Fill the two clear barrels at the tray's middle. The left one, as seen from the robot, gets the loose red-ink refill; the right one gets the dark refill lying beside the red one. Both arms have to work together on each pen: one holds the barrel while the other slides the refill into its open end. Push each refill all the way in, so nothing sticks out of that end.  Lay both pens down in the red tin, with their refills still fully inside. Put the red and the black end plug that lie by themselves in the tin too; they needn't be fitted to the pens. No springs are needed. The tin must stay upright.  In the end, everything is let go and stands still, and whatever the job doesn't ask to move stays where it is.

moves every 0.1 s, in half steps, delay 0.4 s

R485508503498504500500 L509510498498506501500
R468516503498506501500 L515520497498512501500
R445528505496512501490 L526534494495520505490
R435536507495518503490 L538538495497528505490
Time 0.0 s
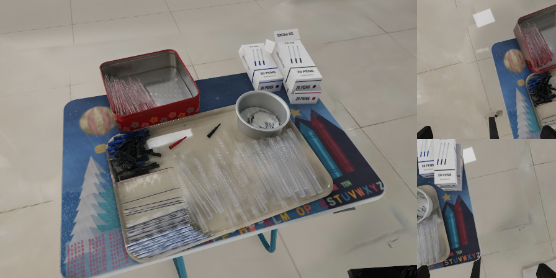C551 R588545346497588548600499508095 L414546335499587549600499504094

R435532507498524501495 L543532494498532508494
R438530510500530502492 L540530495500534508491
R439530512500532502492 L540532497500534508491
R437534514498534501500 L542536496500536508495
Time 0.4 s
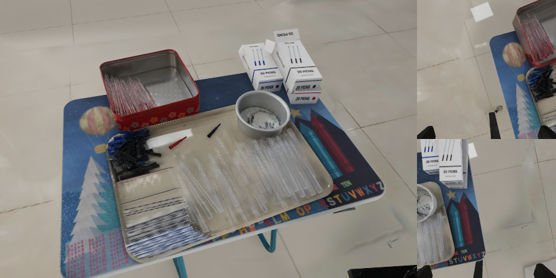C551 R580550347496590544600499509085 L417552334502590543600499497085

R460528513498528501500 L530522497502526507500
R460530513498530501493 L530522497502526507492
R454532512498530501493 L532524497502528507492
R436538511496528501500 L540536495499532506500
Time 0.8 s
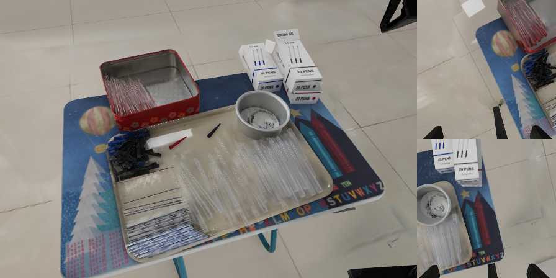C551 R567555347499591542600500502078 L423559333506592539598501481077

R453532509496522499500 L530524497501524504500
R456530512498526500492 L529524499501526504492
R452528511500528500492 L533526498501528506492
R435534513498528500495 L543536494499534506495
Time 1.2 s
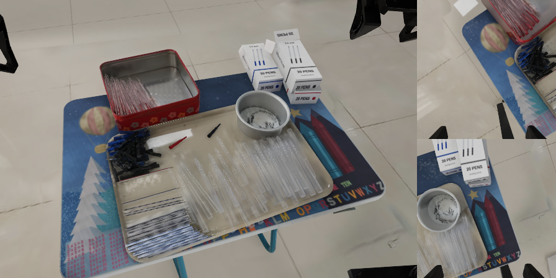C551 R559559348502591540600501494071 L427564332509593536595503470069

R452522513500522500500 L530524495499526504500
R453516516501524502492 L528526496499524504492
R449514515501524502493 L532530497499526506492
R433522515500526502500 L543544494497534505495
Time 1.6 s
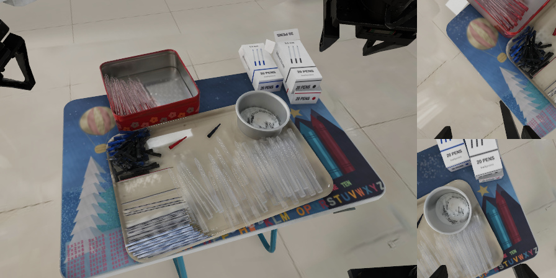C551 R549566348505593536599500486063 L432570331511594532591504458061

R451522509500520500500 L530530495497526505500
R455526508499522498492 L529532499497524505492
R453522509500524498492 L533536500497526505492
R433526513498524500500 L541548493493532504500
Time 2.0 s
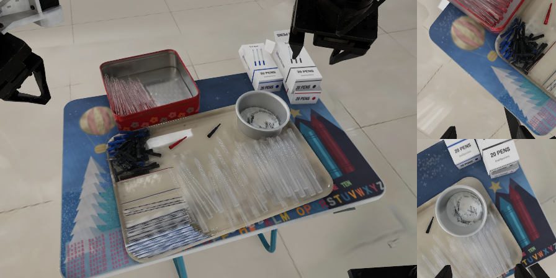C551 R539570350507594534598501478056 L437575330513595528584504446054

R454524503497518497500 L528536494495524505500
R458528502495520497492 L530534497495526503492
R456526502495522497492 L534536496497528505492
R437532505495524497500 L541548491493534504495
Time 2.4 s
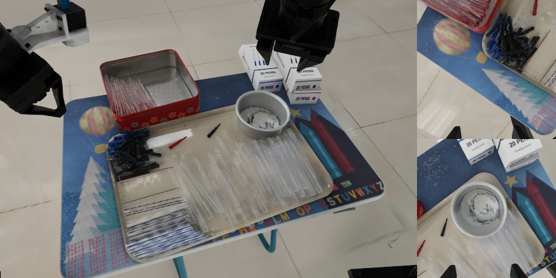C551 R528575352508595531596502471048 L442580329514596524576505436046

R436552501493522496493 L544556490490536506491
R448564496491524496493 L543554492492536506492
R462566497491524496500 L543550492492534506500
R467562498492524498493 L539546493495532505492
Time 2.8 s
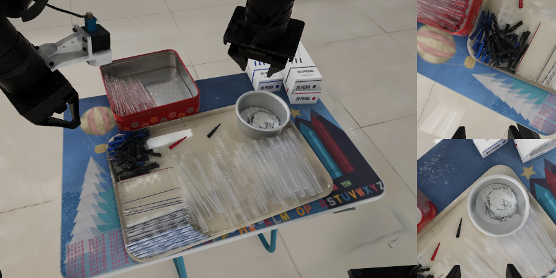C551 R516581354509595529593503463041 L448587328515597518566504425038

R472558497492520498493 L532540493495528505492
R476552496494518499500 L526536494495524503495
R478544497494514501500 L522528493495522503500
R482536498496512501500 L518526492495518503500
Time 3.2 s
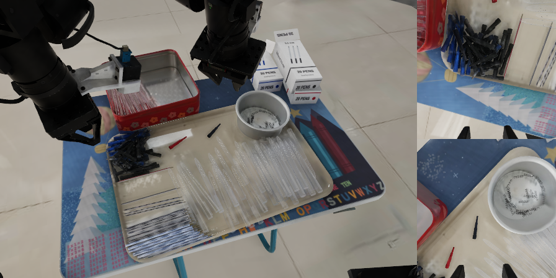C551 R508590354512596525589500455033 L453595326514598511553502415028

R486526497496510499500 L514520491495514503500
R489522495496508499500 L513518489495512503500
R491522496496506499500 L511516490495510503500
R491522494497506497500 L511516488493510502500
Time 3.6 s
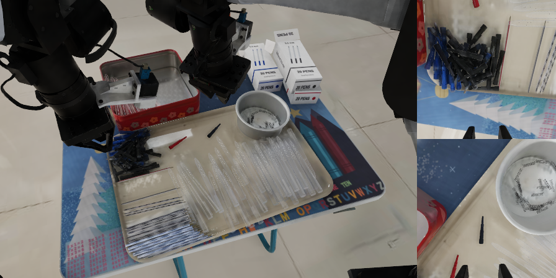C551 R505599355514597521585499448028 L458600326514599508543501410022

R493524494495506497500 L509516488493510502500
R494526492495506497500 L509516488493510502500
R494524492495506497500 L509514488495510503500
R496516493497504497500 L507512489496508501500
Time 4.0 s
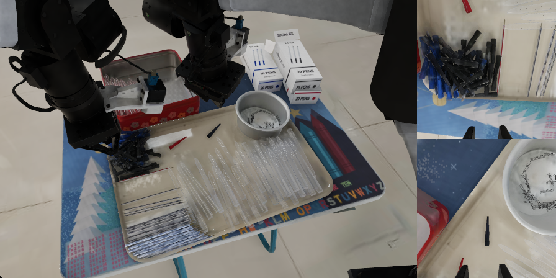C551 R503601355513597521584500446028 L459601326513599507540501408022

R498512491497504497500 L505510489496506501500
R500508492 L503508488496506501500
R502508492497502495500 L501508488494504501500
R502508490495502495500 L501508488494504501500
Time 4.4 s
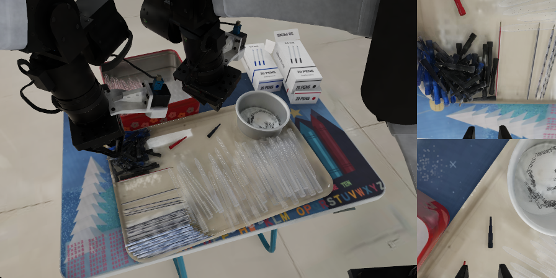C551 R502604356513597520583500444028 L460603326513599506537501407022

R502508490495502495500 L501508488494504501500
R504508491495500495500 L501506488494504501500
R508506492495500495500 L503504488
R508502494 L502502490
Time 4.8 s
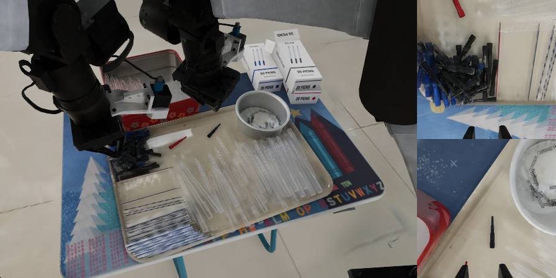C551 R501604356513597520582501443028 L460603326513599506536501407022

R505500497 L502500492
L501500494
hold
hold
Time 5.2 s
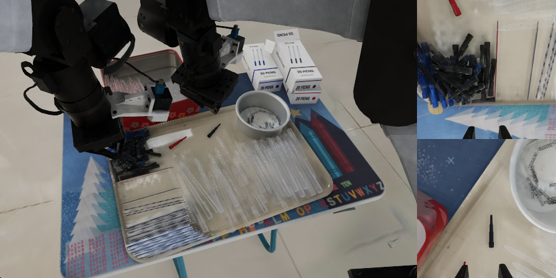C551 R501605355515597518582498443028 L461604326512599505534500406022

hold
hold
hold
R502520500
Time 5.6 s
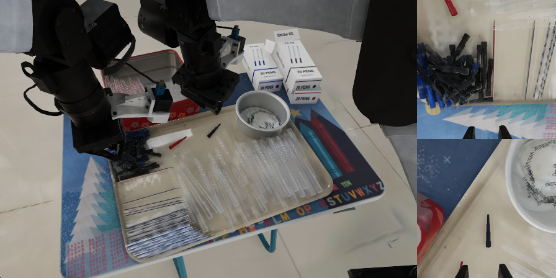C551 R502605354515597517582497443028 L461604325513599504534499406022

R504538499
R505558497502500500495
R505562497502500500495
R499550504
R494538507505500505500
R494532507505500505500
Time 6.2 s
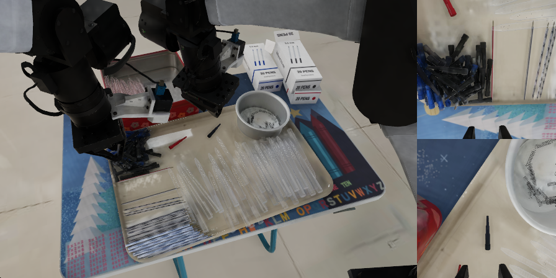C551 R503610353517597516582495443026 L461604325513599503534499406022

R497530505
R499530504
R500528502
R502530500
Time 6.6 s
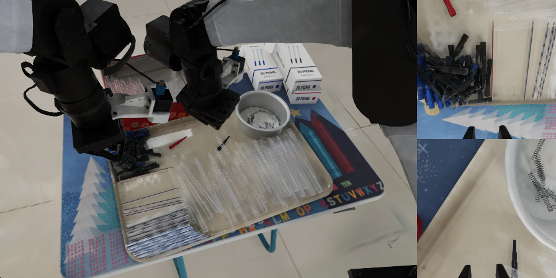C551 R503616353516597517582496443023 L461604325513599503534499406022

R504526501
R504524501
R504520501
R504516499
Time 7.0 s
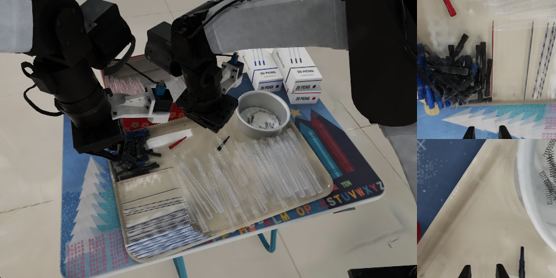C551 R503619354515597518582497443023 L461604325513599503534499406022

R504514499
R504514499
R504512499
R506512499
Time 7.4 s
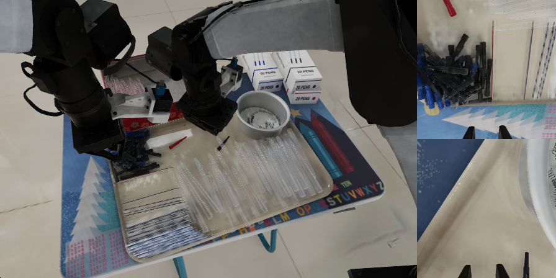C551 R503621354515597518582498443023 L461604325513599503534499406022

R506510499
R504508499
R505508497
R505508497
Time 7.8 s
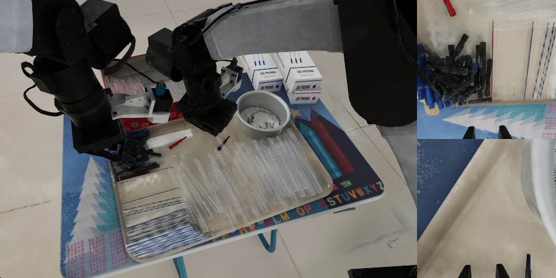C551 R503621354515597518582498443023 L461604325513599503534499406022

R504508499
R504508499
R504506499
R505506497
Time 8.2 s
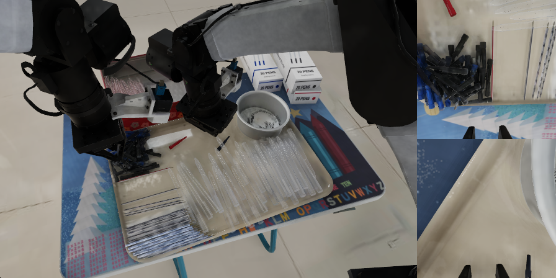C551 R503621354514597518582498443023 L461604325513599503534499406022

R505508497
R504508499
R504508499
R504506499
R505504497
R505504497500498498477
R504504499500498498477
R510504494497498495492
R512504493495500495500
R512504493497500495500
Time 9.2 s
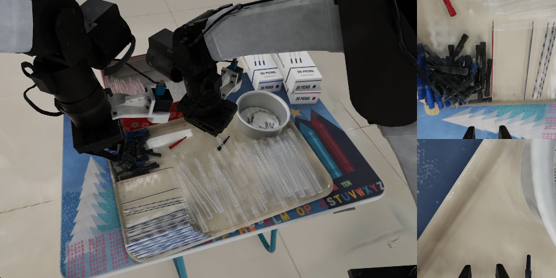C551 R502621354514597519582499443016 L461604325513599503534499406022

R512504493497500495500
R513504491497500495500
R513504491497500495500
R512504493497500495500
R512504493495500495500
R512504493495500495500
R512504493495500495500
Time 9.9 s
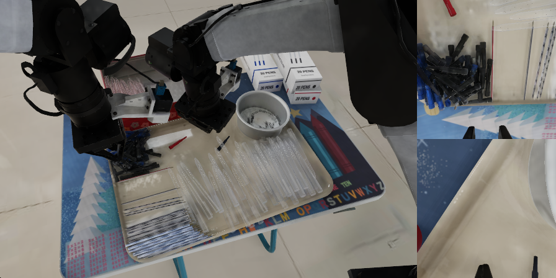C551 R501621355513597520582501443000 L461604325513599503534499406022

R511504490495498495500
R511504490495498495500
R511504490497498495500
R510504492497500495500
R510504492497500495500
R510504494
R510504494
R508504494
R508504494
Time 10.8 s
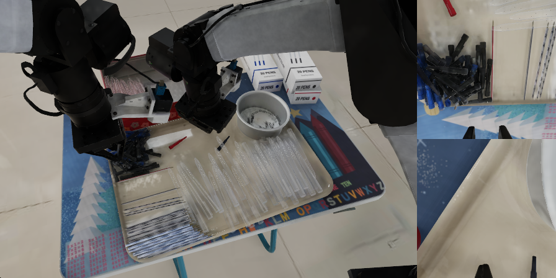C551 R502621354513597520582501443000 L461604325513599503534499406022

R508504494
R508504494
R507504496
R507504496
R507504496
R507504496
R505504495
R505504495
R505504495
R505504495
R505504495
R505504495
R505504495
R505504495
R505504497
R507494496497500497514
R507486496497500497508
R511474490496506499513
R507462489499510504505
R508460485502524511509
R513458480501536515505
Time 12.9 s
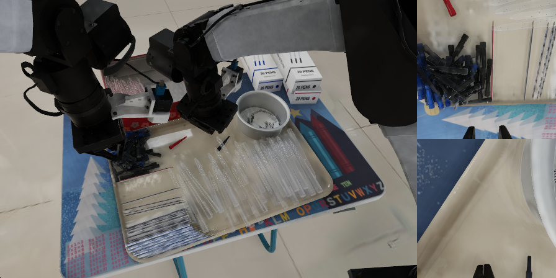C551 R504621353516597518582497443010 L461604325513599503534499406022

R503458488504532517500
R494464499507532520500
R488468505509530523500
R481468512511526523500
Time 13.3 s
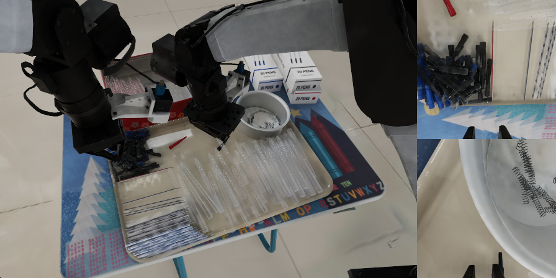C551 R508621349521597513579490440018 L461604325513599503534499406022

R474476521513518522500
R467482525513512522500
R467488525514510520500
R467490525514508520500
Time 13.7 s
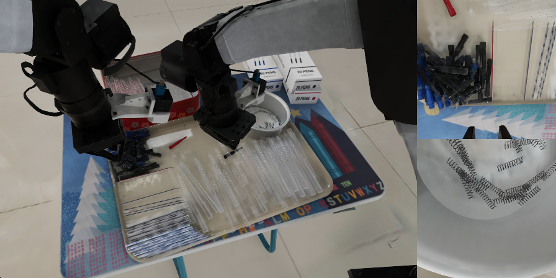C551 R513621344524597506570487430020 L461604325513599503534499406022

R467494527512508519500
R467500527512506519500
R467502527512506519500
R467504525512506519500
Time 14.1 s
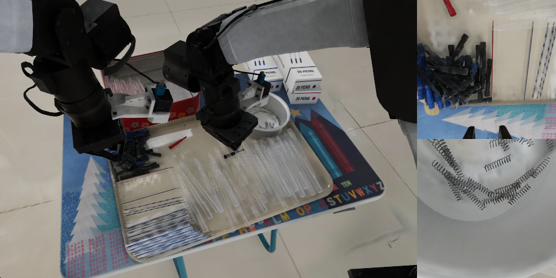C551 R514621344523597506568488428020 L461604325513599503534499406022

R467506525510506517500
R467506525510506517500
R467506525510506517500
R467506525510506517500
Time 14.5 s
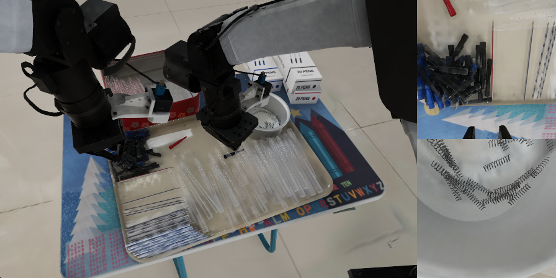C551 R514621344522597507568489427020 L461604325513599503534499406022

R467506525510506517500
R467506525510506517500
R467506525510506517500
R467506525510506517500
R467506525510506517500
R467506525510506517500
R467506525510506517500
R467506525510506517500
R467506525510506517500
R467506525510506517500
R500500500500500500500
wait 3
R498496501
R497492503
R494480507
R492466508501502502500
R487446511506504508500
R477428519512506517500
R468416521518514521500
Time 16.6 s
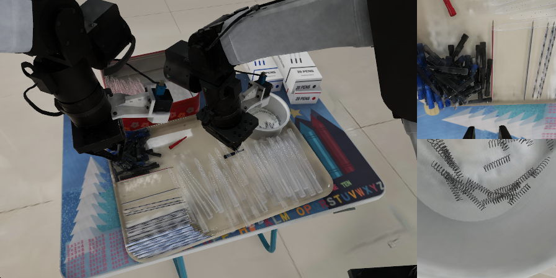C551 R514621344522597507568489427020 L461604325513599503534499406022

R463402516523522524500
R461402507527534523500
R461408499528544519500
R462424497525540516505
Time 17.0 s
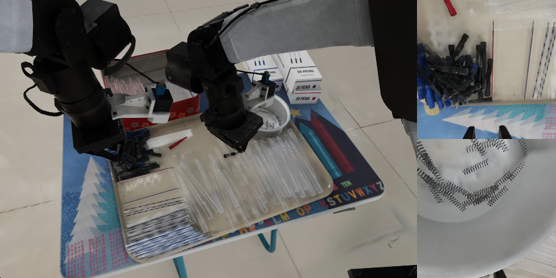C551 R517619341527596503567483428020 L461604325513599503534499406022

R464436504525534516505
R468444513523524516500
R468448521522518518500
R465448527522510520500
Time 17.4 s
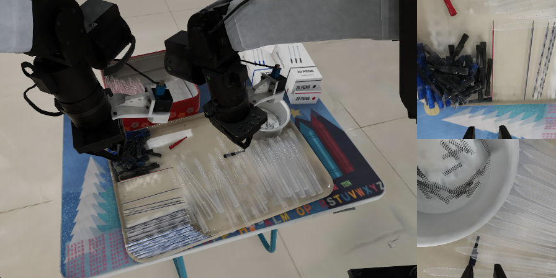C551 R517612338528596503556486419021 L461604325513599503534499406022

R464450530522506520500
R462450530522504522500
R462450532522504522500
R467456527520502519500
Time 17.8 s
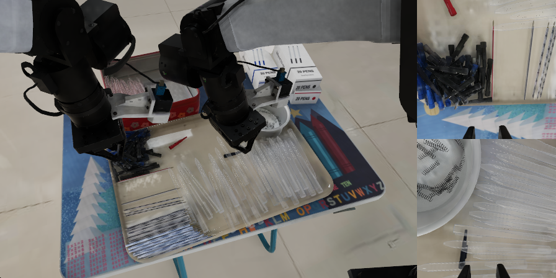C551 R517611336531595501547486413024 L461604325513599503534499406022

R474472521515502514500
R485492513507500506500
R492506506
R497508503
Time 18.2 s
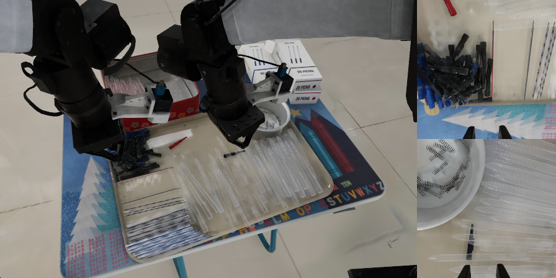C551 R514606338525597506546494411024 L461604325513599503534499406022

R500512500
R502512499
R502510499
R502510499
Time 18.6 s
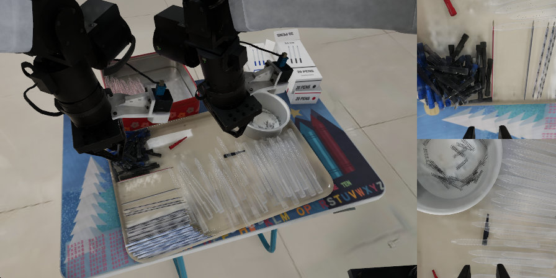C551 R512603339521597510546499411024 L461604325513599503534499406022

R502510499
R502508499
hold
hold
hold
